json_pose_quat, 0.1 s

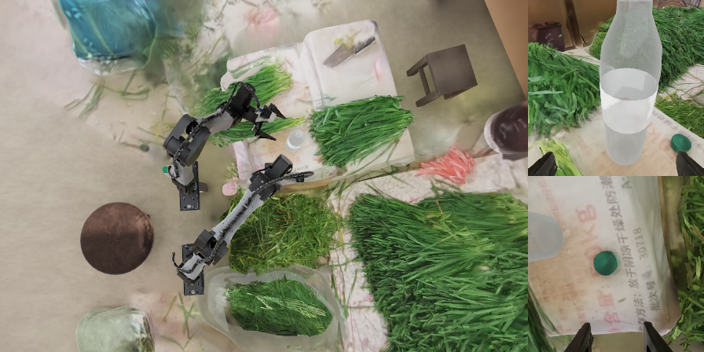R 376 198 372, 25 24 -94, -9 -96 -26, 41. L 392 372 400, 86 -47 -18, -48 -88 1, 91. Camera 305 109 1439, 2 7 -100, 100 -7 1
{"right": {"position": [0.376, 0.198, 0.372], "rotation": [0.128, -0.983, 0.060, -0.118], "gripper": 0.041}, "left": {"position": [0.392, 0.372, 0.400], "rotation": [0.161, 0.747, -0.185, 0.618], "gripper": 0.091}}

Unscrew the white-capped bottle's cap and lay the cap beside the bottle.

{"right": {"position": [0.376, 0.199, 0.370], "rotation": [0.127, -0.983, 0.060, -0.117], "gripper": 0.042}, "left": {"gripper": 0.092}}
